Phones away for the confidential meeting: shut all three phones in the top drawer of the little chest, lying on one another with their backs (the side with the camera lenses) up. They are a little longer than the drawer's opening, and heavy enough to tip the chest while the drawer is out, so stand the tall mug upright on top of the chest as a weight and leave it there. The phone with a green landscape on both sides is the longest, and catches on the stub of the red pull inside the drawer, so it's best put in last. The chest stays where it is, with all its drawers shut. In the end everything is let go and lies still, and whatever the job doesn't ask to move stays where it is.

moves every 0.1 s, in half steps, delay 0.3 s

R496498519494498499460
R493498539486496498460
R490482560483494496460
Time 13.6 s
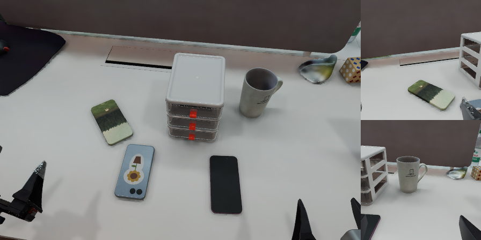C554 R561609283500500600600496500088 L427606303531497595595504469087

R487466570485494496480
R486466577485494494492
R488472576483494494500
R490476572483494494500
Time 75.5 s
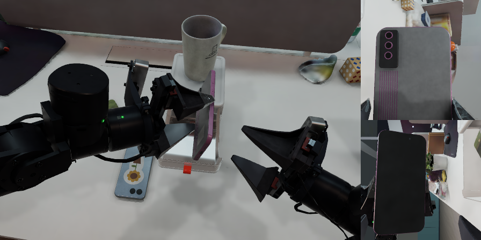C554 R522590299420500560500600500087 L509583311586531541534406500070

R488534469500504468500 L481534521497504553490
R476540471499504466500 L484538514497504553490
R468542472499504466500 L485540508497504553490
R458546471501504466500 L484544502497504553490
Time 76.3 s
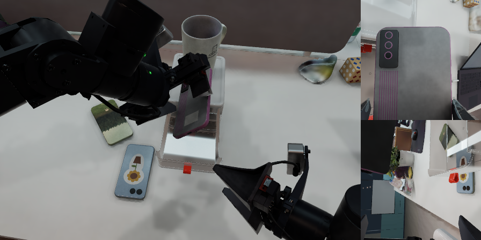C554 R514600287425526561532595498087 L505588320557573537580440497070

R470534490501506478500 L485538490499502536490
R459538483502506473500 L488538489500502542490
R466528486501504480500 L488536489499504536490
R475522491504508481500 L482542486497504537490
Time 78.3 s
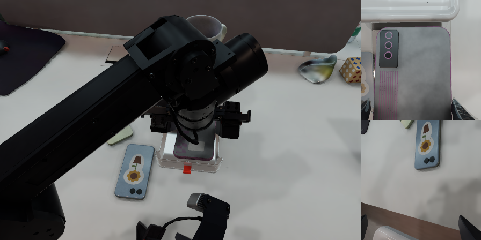C554 R490621274448557563571570495087 L507604316507593537599497488070

R503498504 L486504498501498508490
L492506499499500506490
L498502498
hold
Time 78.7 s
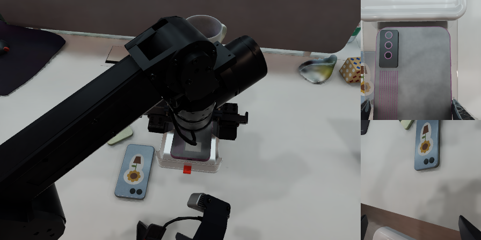C554 R490621274448557564571570495087 L505604316504593537599501488070

L498504498
hold
hold
hold
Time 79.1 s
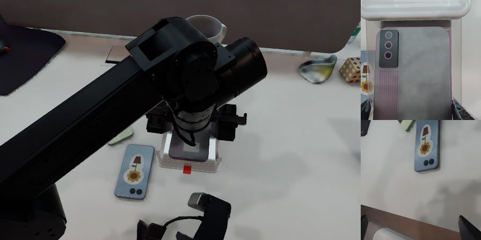C554 R490621275449557564572570495087 L505604316503593537599502488070

hold
L503514504496498501490
L503528506494496501490
L505540505494498501490
L505542507
L508516515501500494490
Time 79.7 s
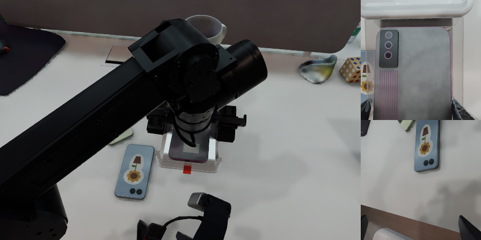C554 R490621275449557564572570495087 L505606316501593536599503488070

L511500521503500492490
L507496521503500494490
L505502522
L507504521
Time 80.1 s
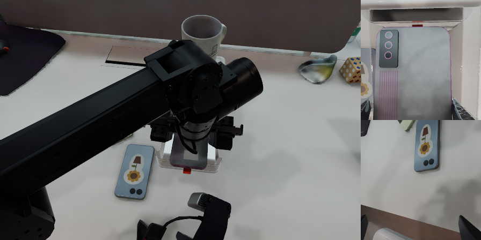C554 R490621275449557564572570495087 L505614317499594534599505489070

L505504522
L502510514504502499490
L501514510506502499490
L506514511512500496490
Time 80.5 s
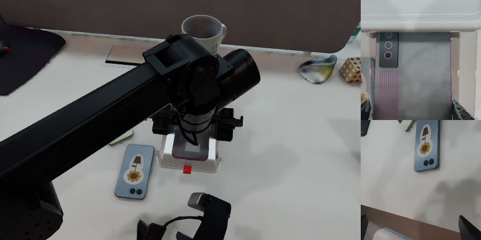C554 R490621275449557564572570495087 L506614322501593536599503490070

L508508513517500492490
L505510509519500493490
L507512507515500494490
R491514505500500488500 L507508505510500497490
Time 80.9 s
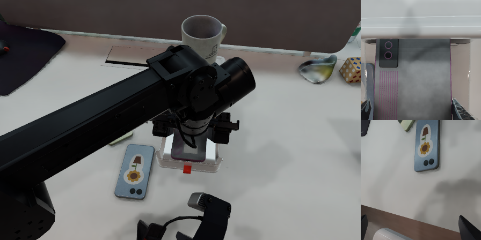C554 R490621275449557564572570495087 L505619323499593538599505490070

R482528513501500478500 L504506499506502497490
R476538517502500469500 L503504496502502498514
R476540519504500467500 L503502494498502498506
R477538521504500467500 L501500494
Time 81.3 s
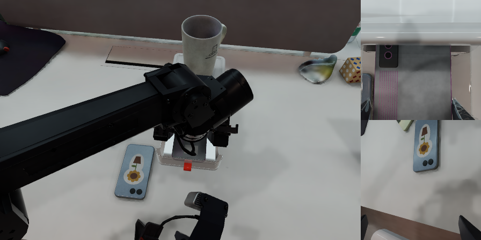C554 R489622275451559564574567495087 L505621325501588547599504491070

R479536523502502469500 L501504494
R477532525502502469500 L501496494
R475532528502502467500 L501488496
R476526533501502466500 L501468492498502498505
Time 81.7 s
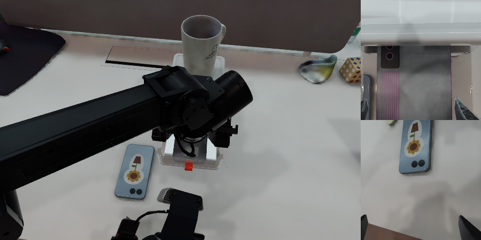C554 R483629279464567565586551495087 L505621325502588548599503490075

R479522535501502466500 L500456488498502498505
R486512532500502470500 L499452464500502500511
R492506529500502474500 L497454446502502502508
R496502529499502476500 L493450436504500501505
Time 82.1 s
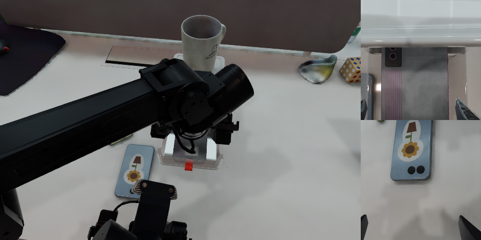C554 R477634285478572566594534494087 L505617325503588548599502490078

R501504520500502484500 L491458461
R503498522500502482500 L490468467
R499492524499502480500 L491472465504498499500
R498490527500502482500 L489468465
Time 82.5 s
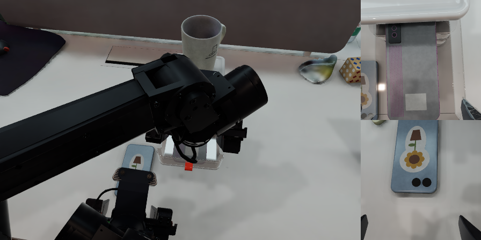C554 R473635290489575566598521493087 L506608315504587549599503487087

R503496520500502482500 L494470469
R508500511500502486500 L494484483
R508494511498502488500 L495490495
R506490513498502488500 L496492499
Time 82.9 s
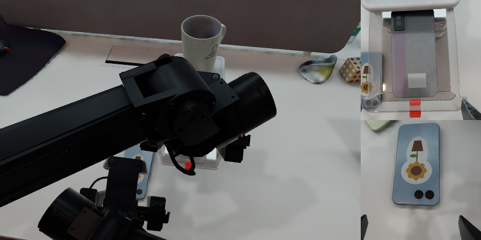C554 R471634295496576565599512491087 L505603309504586550599503487087

R504488516498502488500 L496494501
R508492513500502486500 L498496500
R508492511500502486500 L498496500
R508492511498502488500 L498496500
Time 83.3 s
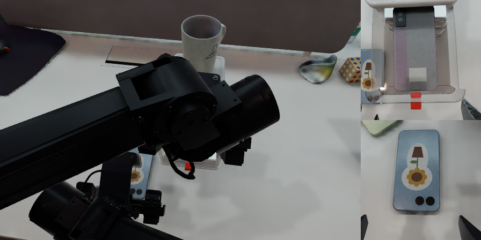C554 R471632297501576565599507490087 L505602307503586550599503488087

R508492511498502488500
R509496507499502492500
R510500503501500494500
R508500501
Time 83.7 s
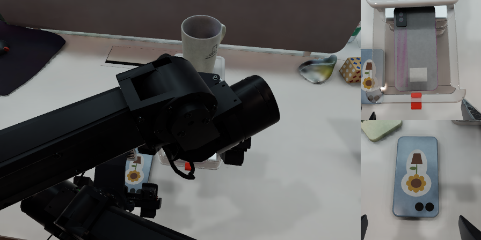C554 R470630299506576564599501489087 L504602307503586550599504488087

R508500501
R506498501
R506498501
R504498501
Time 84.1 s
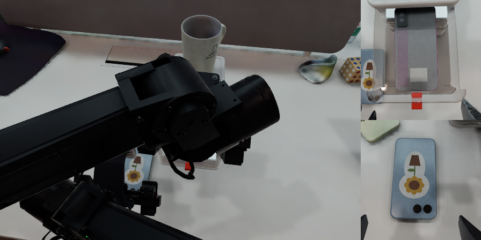C554 R471630300508576564599499489087 L504602307503586551599504488087

R504498501
hold
hold
hold
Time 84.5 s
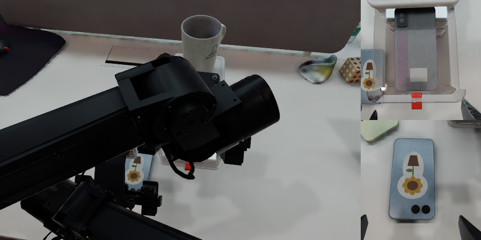C554 R471631300509576564599498489087 L504601307503586551599503488087

hold
hold
R496524519
R493548537498502500500
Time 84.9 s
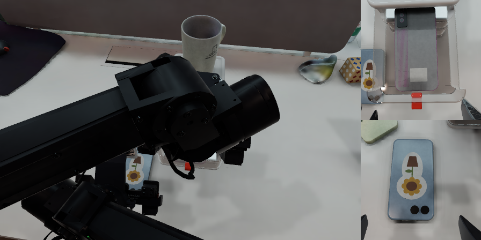C554 R471630300509576564599498489087 L504601307503586551599503488087

R491560542
R495566539
R491564538
R492550527
R494546519
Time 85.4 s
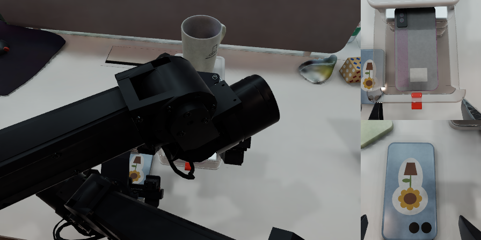C554 R472638306511576564599497487087 L504601307503586551599503488087

R494540515
R496538513
R497534508
R495524505
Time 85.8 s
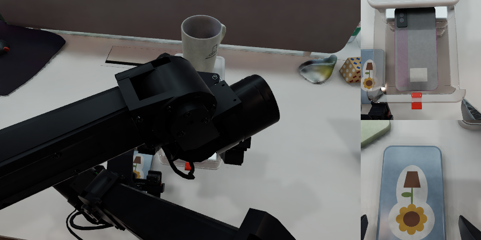C554 R472645312510575565599498487087 L504601307503586551599503488087

R494522503
R496516501496498501468
R496514499496500501468
R496512497498500500479
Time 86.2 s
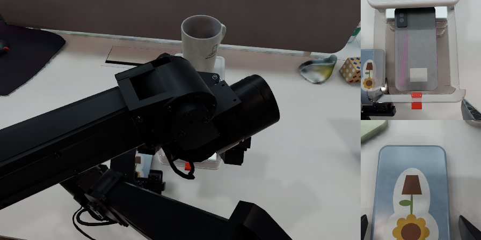C554 R472649314510575565599498487087 L504601307503586551599503488087

R497512496498500500481
R497510494498498500481
R497510494498498500481
R497500494 L476500519500496500500
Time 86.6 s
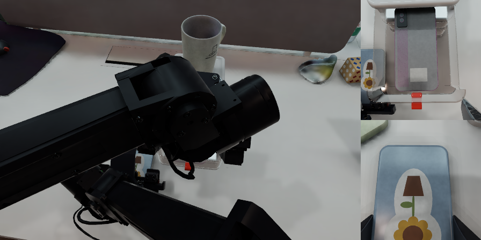C554 R472650315510575565599498487074 L504601307503586551599503488087

R497490490 L453500539500492500500
R497488490 L459500538500492498500
R496466484 L459504540498492498500
R495442478 L457508540496492499500
R496442484 L466506531496494499500
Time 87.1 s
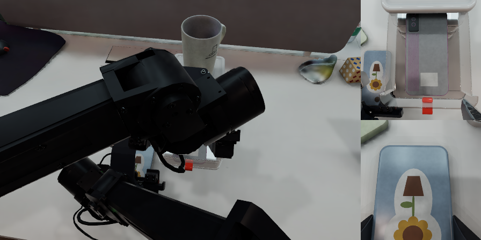C554 R472650315510575565599498487074 L499601311501586551600503493087

R489434479508494503490 L466506531496492499500
R487432465512486502490 L467510527496494499500
R484428456514482502490 L464512529496492499500
R487418461518482502490 L458512536496490499500
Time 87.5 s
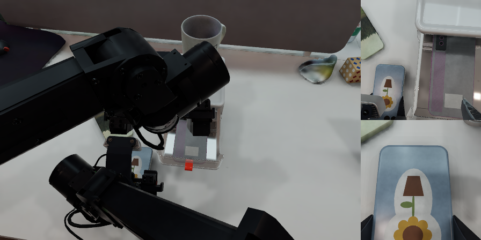C554 R471644311509577563599496490074 L491601318498586551600503499087

R494414469518486502490 L458514534496490499500
R500416470516488500490 L462518531496490499500
R506416471514488500490 L462520531496488499500
R516416472512490498490 L462524531496486499500
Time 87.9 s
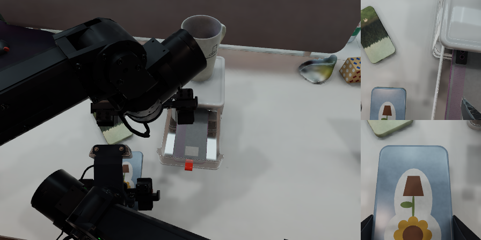C554 R468634301501575566600498501074 L483602324495587549600503506087

R519416475512492498490 L462526529496486499500
R530416484510494497490 L464530529497486496500
R541420490508496497490 L464534529497486496500
R546424496506498497490 L467534527497486496500
